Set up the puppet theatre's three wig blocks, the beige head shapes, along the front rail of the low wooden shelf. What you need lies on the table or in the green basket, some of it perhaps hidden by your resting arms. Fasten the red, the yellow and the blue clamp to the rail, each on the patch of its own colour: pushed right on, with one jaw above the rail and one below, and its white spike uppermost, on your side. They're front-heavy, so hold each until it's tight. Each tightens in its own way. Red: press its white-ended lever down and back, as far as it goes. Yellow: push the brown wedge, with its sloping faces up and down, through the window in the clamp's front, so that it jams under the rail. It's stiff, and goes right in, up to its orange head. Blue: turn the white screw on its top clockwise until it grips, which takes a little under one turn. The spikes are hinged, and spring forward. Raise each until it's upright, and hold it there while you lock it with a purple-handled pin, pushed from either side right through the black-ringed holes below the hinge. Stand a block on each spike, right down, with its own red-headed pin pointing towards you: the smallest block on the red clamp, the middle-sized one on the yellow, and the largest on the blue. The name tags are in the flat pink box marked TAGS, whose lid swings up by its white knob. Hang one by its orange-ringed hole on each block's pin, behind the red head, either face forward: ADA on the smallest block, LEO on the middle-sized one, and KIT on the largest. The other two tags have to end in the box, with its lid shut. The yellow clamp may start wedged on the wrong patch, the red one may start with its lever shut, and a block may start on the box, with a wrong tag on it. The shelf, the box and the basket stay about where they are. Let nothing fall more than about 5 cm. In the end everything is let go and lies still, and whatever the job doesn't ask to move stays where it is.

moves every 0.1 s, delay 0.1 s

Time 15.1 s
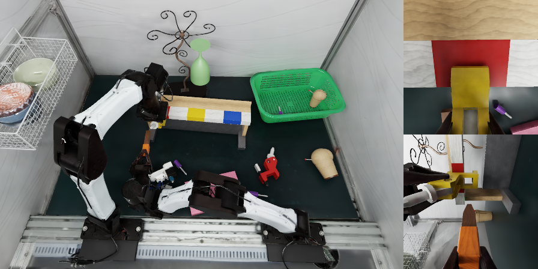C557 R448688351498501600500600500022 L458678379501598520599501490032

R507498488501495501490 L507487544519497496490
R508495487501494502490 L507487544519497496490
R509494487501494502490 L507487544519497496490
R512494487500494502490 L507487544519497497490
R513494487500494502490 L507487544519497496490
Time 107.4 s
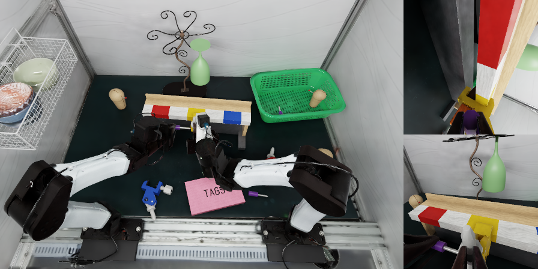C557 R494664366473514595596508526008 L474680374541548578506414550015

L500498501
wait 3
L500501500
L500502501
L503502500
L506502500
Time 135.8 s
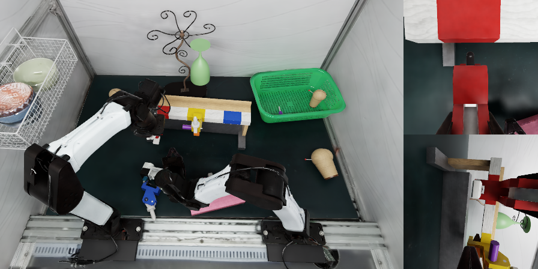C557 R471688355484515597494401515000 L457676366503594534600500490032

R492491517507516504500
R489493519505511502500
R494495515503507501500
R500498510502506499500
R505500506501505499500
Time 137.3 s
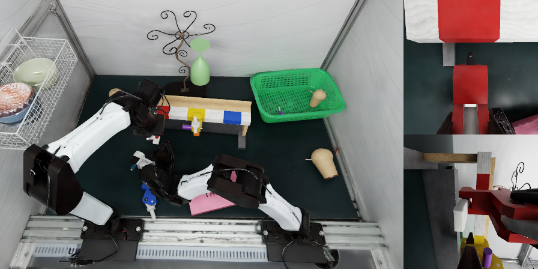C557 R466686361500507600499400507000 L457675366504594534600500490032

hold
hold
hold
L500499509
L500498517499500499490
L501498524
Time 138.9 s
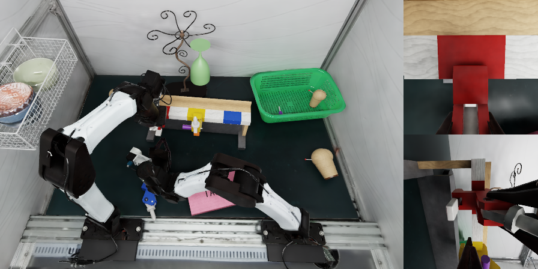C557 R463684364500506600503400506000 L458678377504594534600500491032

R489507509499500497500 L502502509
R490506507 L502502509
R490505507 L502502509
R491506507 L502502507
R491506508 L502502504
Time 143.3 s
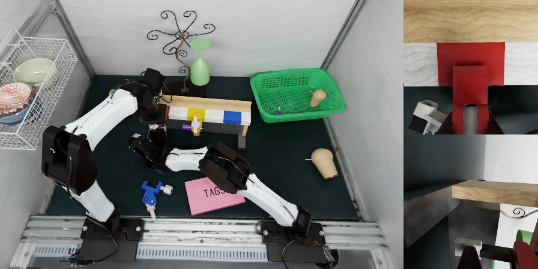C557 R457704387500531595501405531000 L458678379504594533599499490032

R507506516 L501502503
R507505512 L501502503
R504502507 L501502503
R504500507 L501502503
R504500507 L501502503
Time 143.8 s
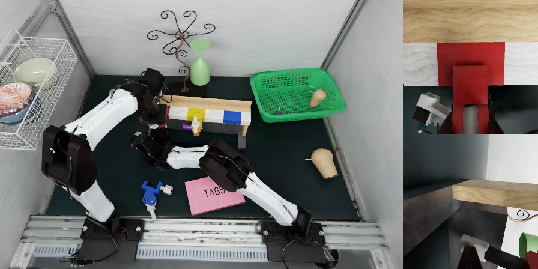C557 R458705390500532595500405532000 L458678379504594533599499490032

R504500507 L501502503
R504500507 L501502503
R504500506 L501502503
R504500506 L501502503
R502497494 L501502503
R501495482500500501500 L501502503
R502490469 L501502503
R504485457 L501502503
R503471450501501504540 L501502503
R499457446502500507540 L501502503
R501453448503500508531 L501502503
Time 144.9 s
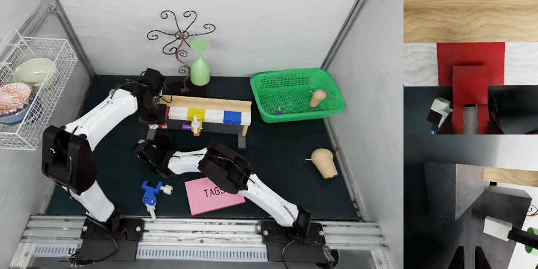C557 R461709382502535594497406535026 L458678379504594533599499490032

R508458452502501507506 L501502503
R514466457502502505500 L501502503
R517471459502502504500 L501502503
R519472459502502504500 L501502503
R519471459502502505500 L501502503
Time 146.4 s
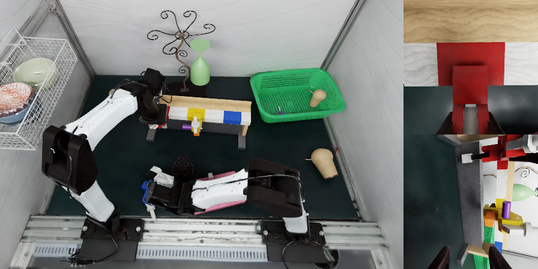C557 R485687341497532595510406533044 L458678379504594533599499490032

R581476486501507509500 L501502503
R584480498498511509500 L501502503
R584486514492516509500 L501502503
R584494525487520508500 L501502503
R578498532481522509500 L501502503
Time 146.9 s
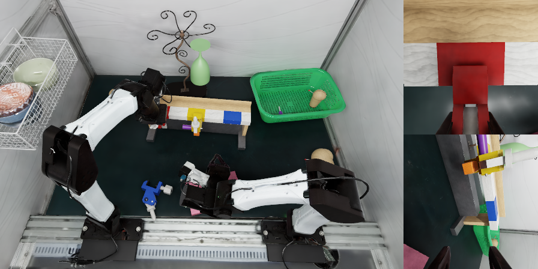C557 R514679340506536593527410533044 L458678379504594533599500490032

R570501533476521510500 L501502503
R558499533475519513500 L501502503
R547494534474516514500 L501502503
R535487534477512516500 L501502503
R529486534478509517500 L501502503
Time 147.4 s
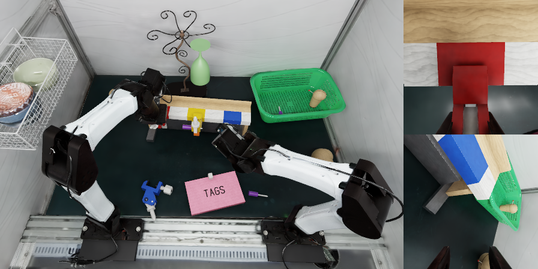C557 R543675360529560574558427536044 L458678379504594533599500490032

R524491533479507515500 L501502503
R520497533479506514500 L501502503
R516502531480504513500 L501502503
R514504529481504513500 L501502503
R511508526483503512500 L501502503
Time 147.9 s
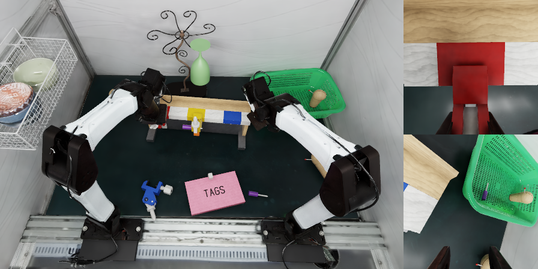C557 R558669381527579556579449534044 L458678379504594533599500490032

R510510524484503512500 L501502503
R508513519485503511500 L501502503
R508514517486503510500 L501502503
R507515514487503510500 L501502503
R507517513487503509500 L501502503
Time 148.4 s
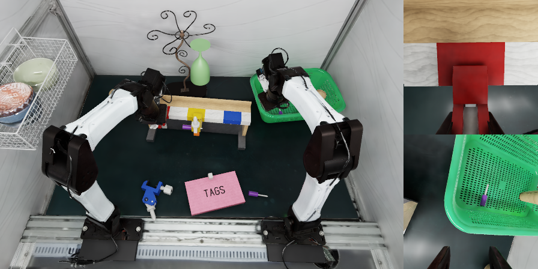C557 R568672397521589541589466530044 L458678379504594533599500490032

R507517510488503509500 L500501502
R507518508488503509500 L500500500500500500490
R507519505489503509500 L500500500500500500525
R507518505490504509500 L500500500500500500525
R507519504490504509500 L500500500500500500522
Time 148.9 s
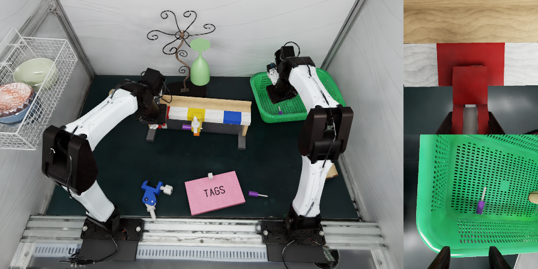C557 R577680407515594531594478524044 L458678380505594534599499490044

R507520504490504509500 L497502494
R507521503490504509500 L496489487497500501500
R507522501490504509500 L497476481497500501500
R506522498491504509500 L488452475500499498500
R504521497491504509500 L479433470503497495500
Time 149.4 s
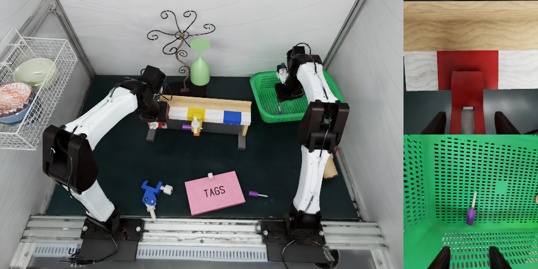C557 R587688413508597523598488517044 L459674380506594535599498489055

R501520496492503508500 L463439461509495491500
R499520497493503508500 L453453457514493488500
R496521495493502507500 L459488458512495490500
R494521495494502506500 L474511469510498492500
R491514494495500505500 L493516487506501495500
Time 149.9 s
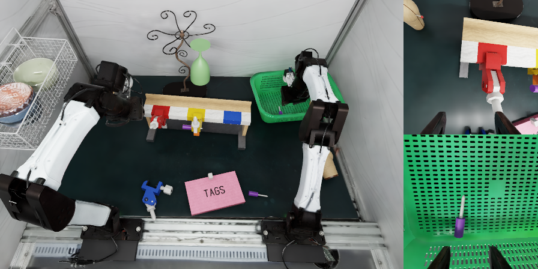C557 R594697416503598518599495511044 L443656369512586550599487498055

R487506493496499504500 L502510498503502497500
R485501493497499503500 L504499503504502498500
R485499493497499502500 L503498501503502499500
R485500493497499502500 L502500498
R486500493497498502500 L501502497
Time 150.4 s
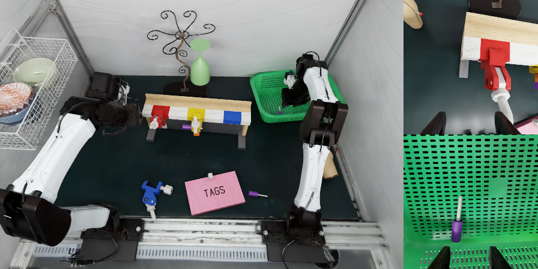C557 R595700415501599517600498509044 L442659368515583553599484497055

R489499493497499502500 L501502496
R490499494497499502500 L501501496
R491499495 L501499497
R495499497 L501499498
R499498500
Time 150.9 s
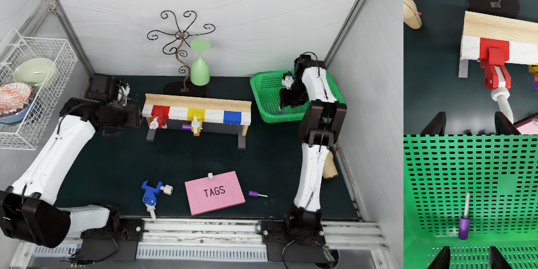C557 R592700414499599514600500510044 L442659367516583554599484496055

R501498501
R502498502
R502499502
R502500502
hold
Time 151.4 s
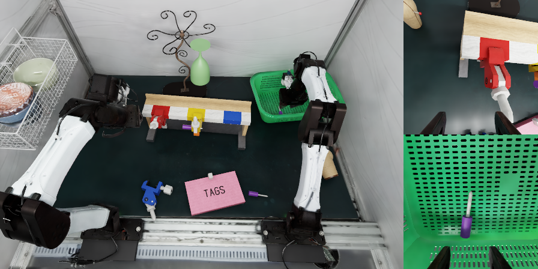C557 R591699414498599514600500510044 L442659367516583554599484496055

hold
R501502500
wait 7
R498506500
R495510502
R496518503
R496525504
R496521502
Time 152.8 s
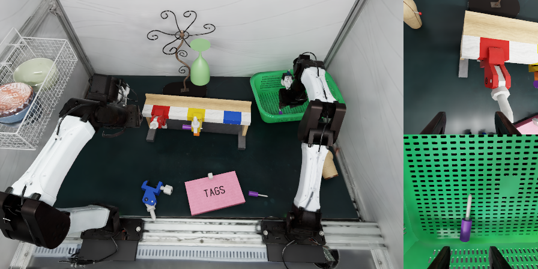C557 R591701415498599514600500509044 L442659367516583554599484496055

R496520503
R496516505
R497516505
R496516504
R497513502
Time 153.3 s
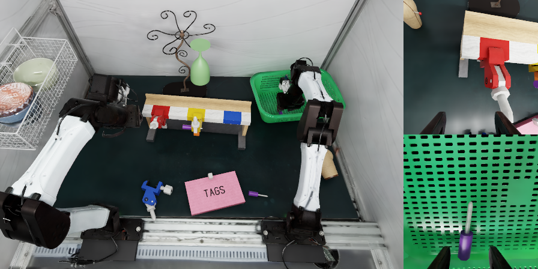C557 R591708415498599514600500509044 L442659367516583554599484496055

R496511502
R497511502
R496512501
R496514501
R496511500
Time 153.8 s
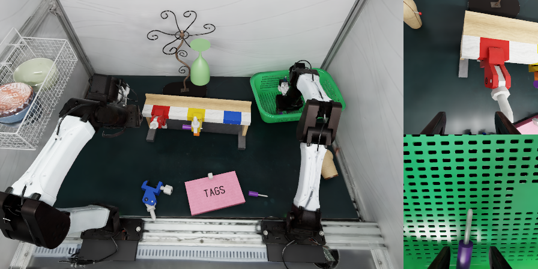C557 R591711416498599514600500509044 L442659367516583554599484496055

R497508500
R497505500
R497504500
R497503499
R497504499499499500460
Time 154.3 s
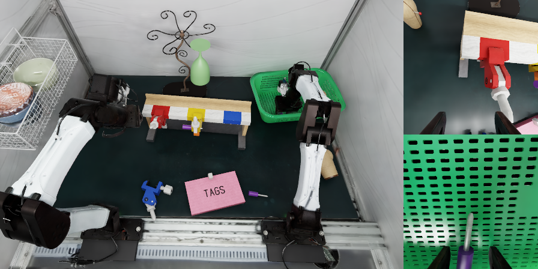C557 R591713416498599514600500509044 L442659367516583554599484496055

R497504499499500500460
R498503499499500500476
R498503499499500500486
R498502499499500500486
R498503499499500500486
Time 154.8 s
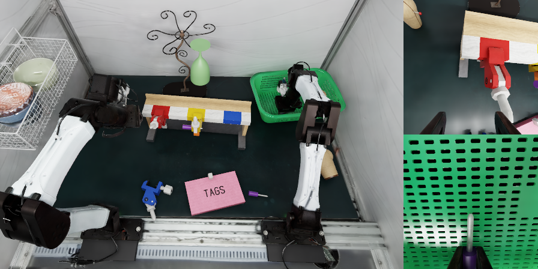C557 R591713416499599514600500509015 L442659367516583554599484496055

R499502499
R498502499
R498502499
R499502500
R499502500
R499502500
R499502500
R499502500
R499502500
R499502500
R499502500
R499502500
R499502500
R499502499
R499502499
R499497499
R499492499
R499482500
R499471500
R493461498501501500490
R489451497503502501490
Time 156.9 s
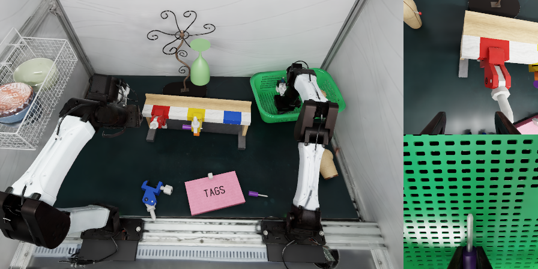C557 R589712417498599512600500510015 L442659367516583554599484496055

R484448495504504502490
R481443494505505502490
R480436494508507503490
R481428496510507503490
R481427496511508503490
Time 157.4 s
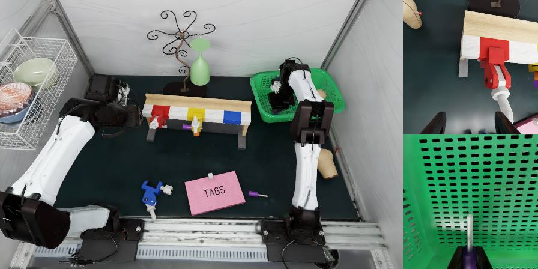C557 R581706414496600509600503508015 L442659367516583554599484496055

R482433493510508503490
R482440490509508504490
R482444488508508504490
R482444487508508504490
R483444487508508504490
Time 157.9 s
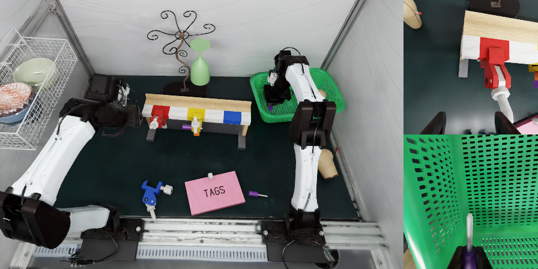C557 R571693412494599515600506502015 L442659367516583553599484496055

R483444485508507504490
R483444484508507505490
R483445483508508505490
R483446482508508505490
R484447481507508505490
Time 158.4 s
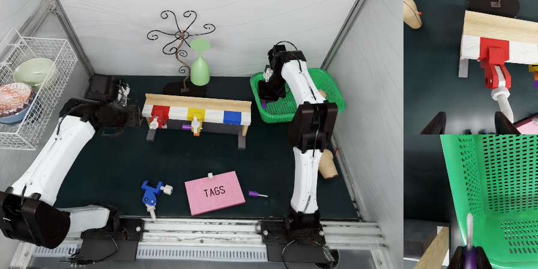C557 R562683408491598518599510496015 L442659367516583553599484496055

R484447480507508506490
R485449478507508506490
R485450477507508506490
R484450475507508506490
R483450475507508507490
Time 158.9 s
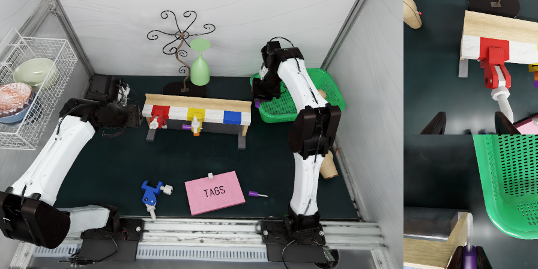C557 R553675401487597519598515490015 L442659367516583553599484496055

R482450472506508508490
R482451471506508508490
R480451466505508509490
R477451462505509510490
R474450455503510512490
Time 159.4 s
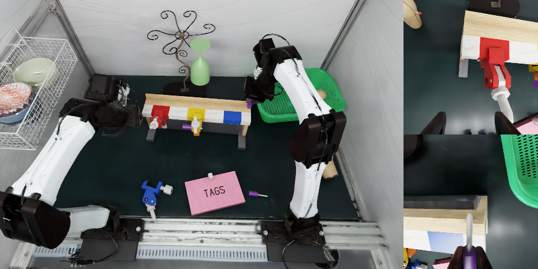C557 R542666392481596521596522484015 L442659367516583553599484496055

R471450450502510513490
R470452444500511515490
R469454439498511516490
R469458432494511516490
R468460428492511517490
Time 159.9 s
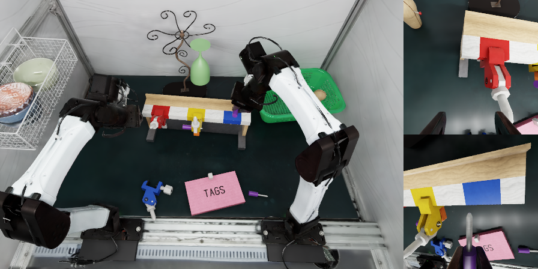C557 R526655373470594518591534476015 L442659367516583553599484496055

R470465424488511517490
R473469421485511516490
R476476422482513513490
R478482423479513511490
R478498433478517504490
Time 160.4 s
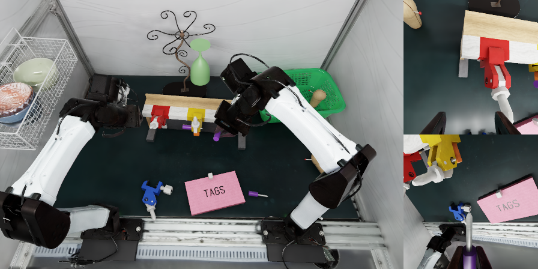C557 R510650343457590502583541462015 L442659367516583553599484496055

R478510443478520498490
R477530472484524490490
R476544498491526484490
R479557526499526480490
R485561541506524478490
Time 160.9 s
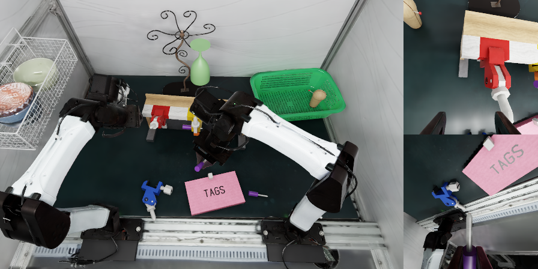C557 R498663326467593484577517439015 L442659367516583553599484496055

R492558548512520479490
R496554550516517480490
R498552550518515482490
R499551549519513483490
R502546542518511486490
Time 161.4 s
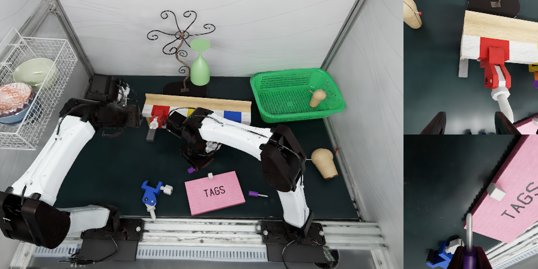C557 R494695339498600492566495425015 L442659367516583553599484496055

R503540538517509488490
R503525528515506494490
R502514521512504498490
R502505516510503500490
R503502513507502500490
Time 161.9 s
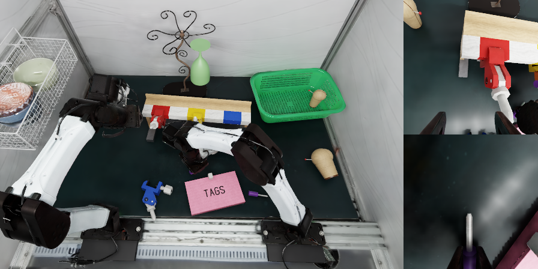C557 R494714346511599501560494420015 L442659367516583553599484496055

R503501513507502501490
R503501512506502501490
R504501512506502500490
R504501512506502500490
R504501512506502500490
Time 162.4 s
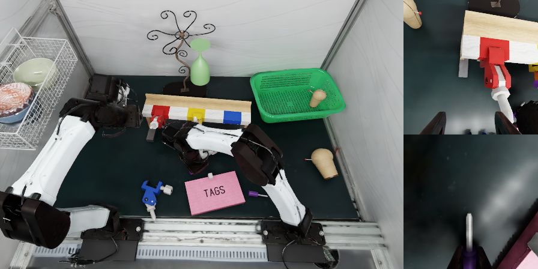C557 R494714346511599502560495420015 L442659367516583553599484496055

R504501512506501500490
R504501512505501500490
R504501512505502500490
R504501512505502500530
R504501512505502500530
R504500512505501500524
R505498512505502500500
R504498513505502501500
R504498513506502501500
R504498513506502501500
R504498512505502500500
R504489512505502500500
R503481511505502500500
R504471509505502501500
R506460505505502501500
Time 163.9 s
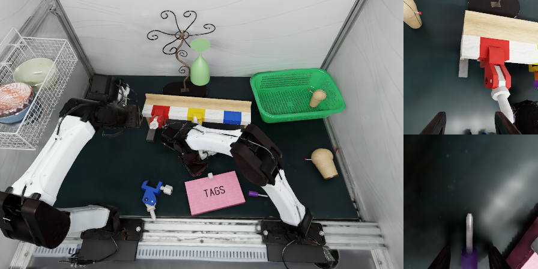C557 R494715346511599503560496420043 L442659367516583553599484496055

R511452501505502500500
R515444499505502501500
R517440503506502503466
R519441507506502504466
R522450510506502504481
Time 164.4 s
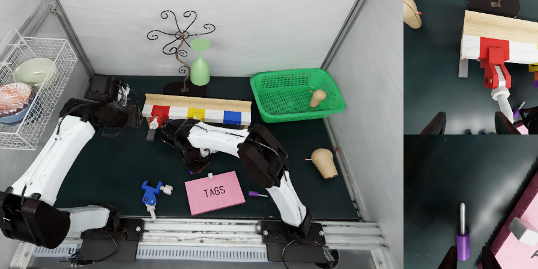C557 R495706344510599503560497420019 L442659367516583553599484496055

R525458511505502504500
R527464513504502504500
R526465514504501504500
R523466514505500505500 L508499490499506501493
R521468513505500506500 L515499480498512503493
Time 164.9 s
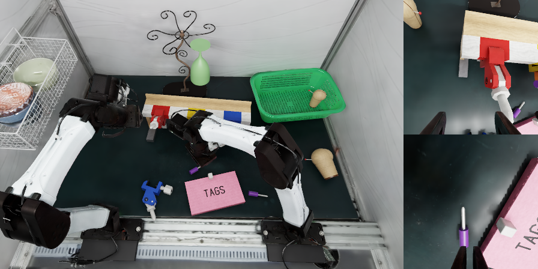C557 R500698347506600505558501418009 L442659367516583553599484496054

R520469513505500506500 L527499461498524506495
R517469515505500507500 L535497445498534508500
R516470517506500507500 L542508445498541509500
R517470517506500507500 L546520453498544510500
R518470518507500508500 L550542473497542510500
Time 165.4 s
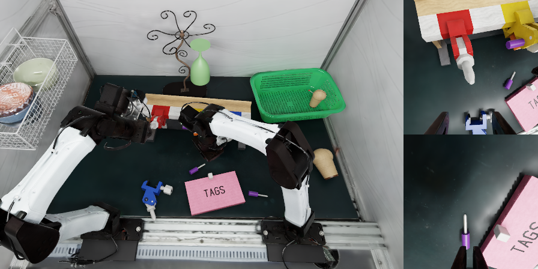C557 R505695351502600506557504418009 L454660352526586544592491463049

R518469519508500508500 L553552489498539509500
R518469519508500508500 L554557502501534506500
R517469519508500508500 L555556508504530503500
R517470519508500508500 L553554506506528500500
R518471518509500507500 L553553504507526498500
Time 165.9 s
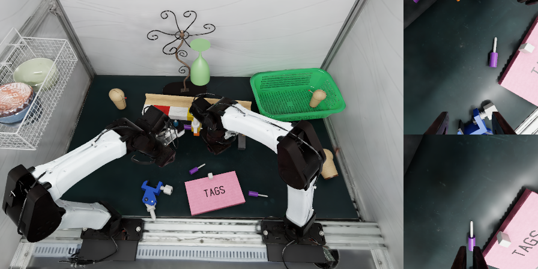C557 R510691356496600509556510418009 L472685344529593522567497426049

R519470519509499507500 L544545505507520496500
R519470518510499507500 L537536507507514495500
R515472515509499506500 L526516510507508494500
R511475510508500505500 L519502510506505494500
R507477506507500504500 L513495508505503495500
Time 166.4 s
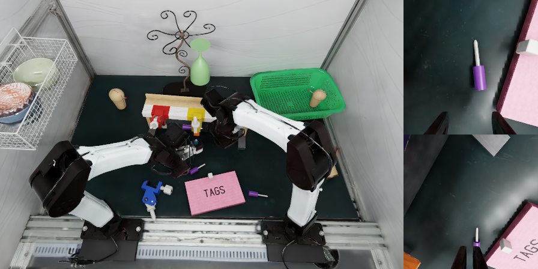C557 R515688361491599513555516418009 L484703343532593518551499414049

R507478504506500503500 L509495505503503496500
R507478504506500503500 L507497502502502497500
R508478504506500503500 L506497501501502498500
R506480503505500503500 L504498501
R505485503504501502500 L503499500
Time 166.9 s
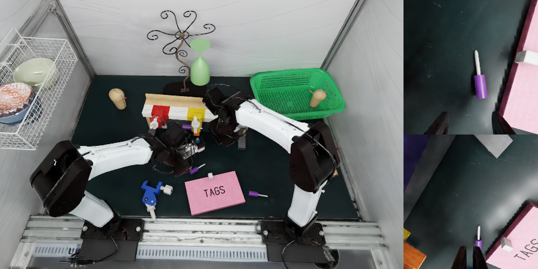C557 R516686362489598516556519419009 L485702344535592520549500413049

R504493502 L503499500
R502499501 L502499500
R502501501
R502501500
R502501500
R502501500
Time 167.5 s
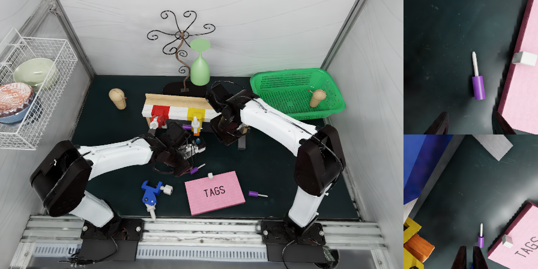C557 R516682363487597519555523420009 L486702344535591519548500413049

hold
hold
hold
hold
hold
hold
